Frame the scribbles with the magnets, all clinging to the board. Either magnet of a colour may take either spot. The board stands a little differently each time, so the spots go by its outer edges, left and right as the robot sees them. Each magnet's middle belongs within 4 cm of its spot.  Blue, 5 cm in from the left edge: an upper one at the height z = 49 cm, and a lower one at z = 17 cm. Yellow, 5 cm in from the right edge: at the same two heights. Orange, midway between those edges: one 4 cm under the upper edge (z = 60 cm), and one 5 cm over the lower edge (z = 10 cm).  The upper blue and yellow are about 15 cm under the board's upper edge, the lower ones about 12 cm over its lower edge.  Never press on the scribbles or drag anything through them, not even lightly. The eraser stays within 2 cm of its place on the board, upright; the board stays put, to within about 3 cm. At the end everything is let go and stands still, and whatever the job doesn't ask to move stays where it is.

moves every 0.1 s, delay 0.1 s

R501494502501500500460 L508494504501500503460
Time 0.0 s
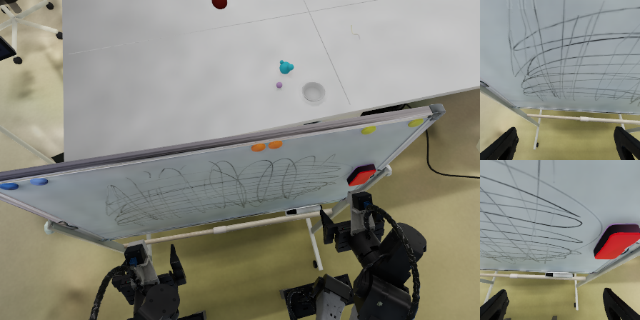C567 R561681296483554582598499520093 L451679270480553582597500524093

R501488503503500501460 L516488508503501506460
R502478506505501501472 L526478515505500510468
R502470508507500501492 L528471518507497513488
R501461511510500502500 L531463522509496516494
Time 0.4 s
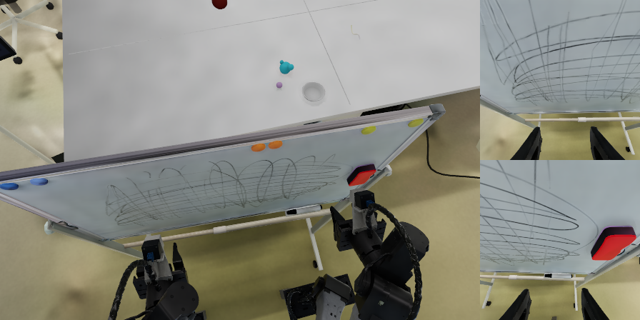C567 R563676297485552584598498519047 L464674275482550585598508516042

R501457513512500503500 L533458523511496518500
R501451515513500504500 L534455524512497520500
R502446517515500503500 L535453524513498520500
R502443519516500503500 L536453525512499521500
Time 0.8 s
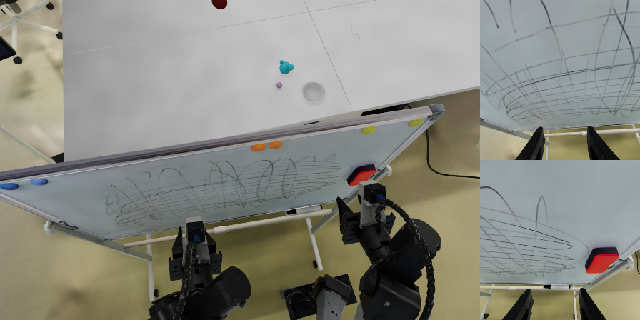C567 R563665300485544588598499518047 L478665283476541588596523515042

R502443519516500503500 L536452525512501522500
R502443519516500503500 L539450527512502522500
R501442520516500503500 L541451528511504523500
R500443521515500503500 L544451530510504523500
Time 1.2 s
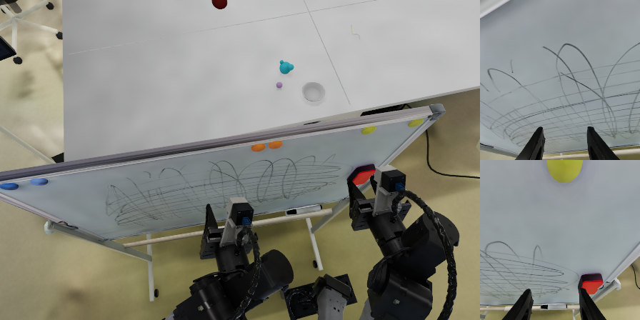C567 R565651306486532594599499515047 L493652293474527593591539514042

R500444522515500503500 L545451531510505523500
R502455519513501502500 L534460526508504518500
R502468515510502501500 L521470519506502514500
R501477511508502501500 L511477513504501509500
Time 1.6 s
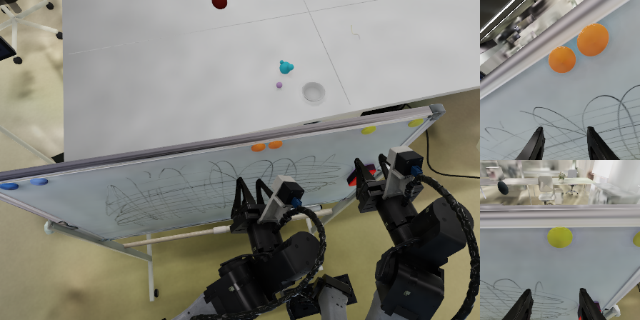C567 R565639312484523596599500516047 L507643301477516596583554511042

R500479508507501500500 L507480510503500506500
R501480506506501500500 L504485509503500504500
R501481505506501499500 L503490509502500504500
R500483505506501499500 L503493509501500504500
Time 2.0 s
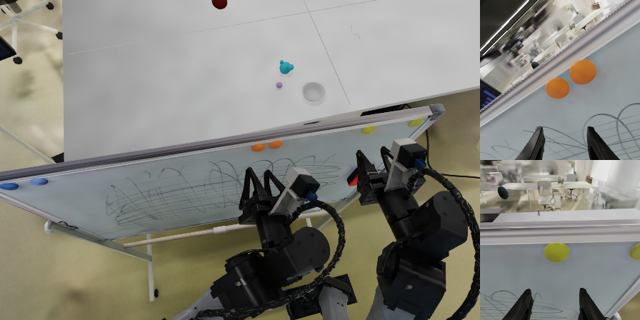C567 R566637314485521597599501515047 L509638303478512597581557511042

R499484505506501499500 L505494509501500503500
R499483505506501500500 L507495510501500503500
R500484504505501500500 L505495508
R501485503505501499500 L502495505
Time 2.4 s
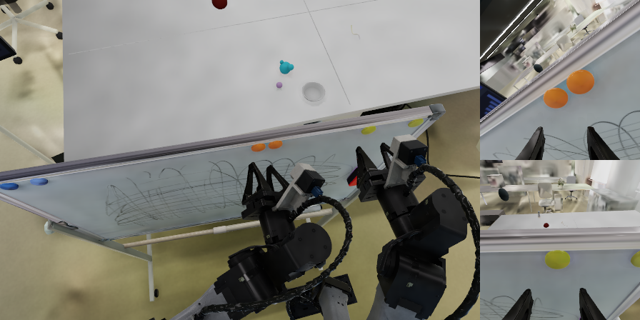C567 R565636316485520597599501515047 L511637305478510597579560512042

R500486501505500499500 L500495504
R499487500505500499500 L499496503
R499487500505500499500 L499497503
R500488500505500499500 L500497503
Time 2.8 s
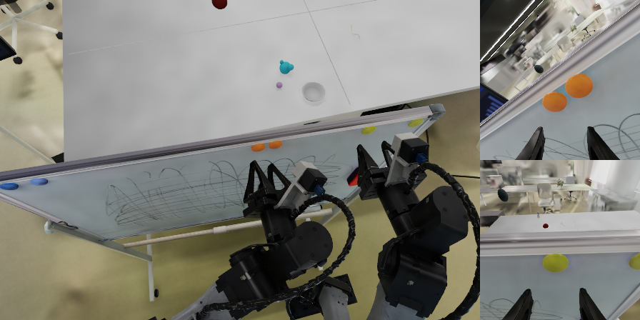C567 R566635316485519597599501515047 L511636306478510597579560512042

R499489500504500499500 L500498502
R499492500
R500496500
R500500500
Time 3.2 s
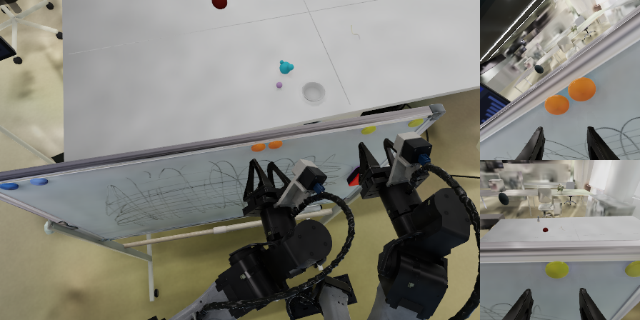C567 R565632316485515598599499515047 L511636306478510597579560512042

R501502501
R501503501
R500503500
R500503500
R500503500
R500503500
R500502500
R500503500
R500502500
R500502500
R500502500
R500502500
R500502500
R500502500
R500502500
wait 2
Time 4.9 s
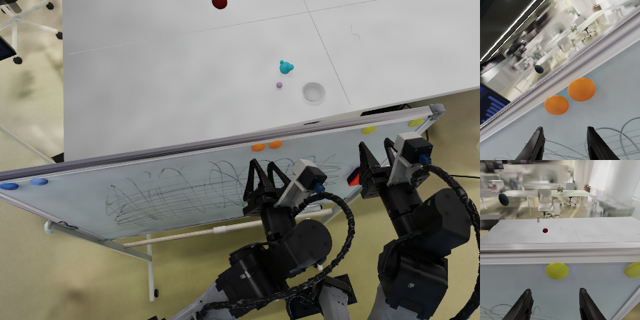C567 R565632316485515598599499515047 L511636306478510597579560512042

hold
R500502505 L495500502
R499504509 L491499505
R499503512 L491498508
R500500513 L492496508
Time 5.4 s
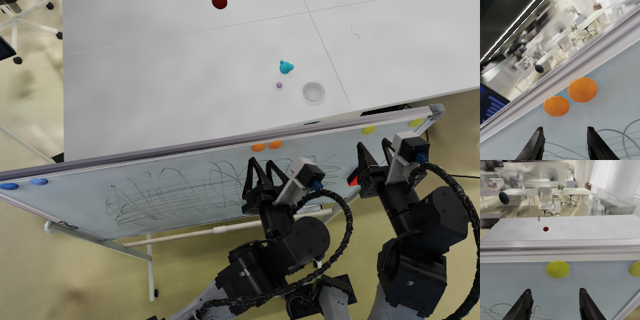C567 R564634317484518597599500516047 L509637308477510597578561512042

R501496512 L495494507
R501494510503501499500 L497494507
R501492507504501499500 L498494505
R501493508504501499500 L501492505
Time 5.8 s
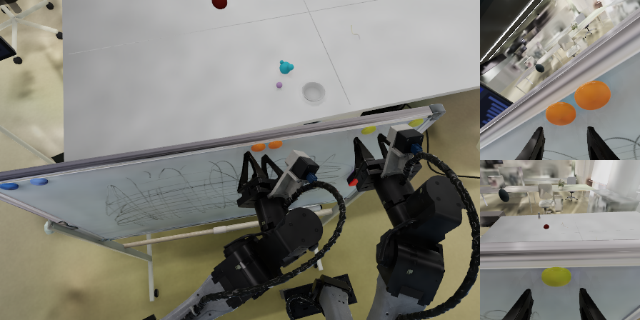C567 R565636321485520597599501516047 L508637311477511597578561512042

R500493508504501499500 L503490504
R499492507504500499500 L503489503
R500492505504501499500 L500492501
R501493504503501499500 L499495500
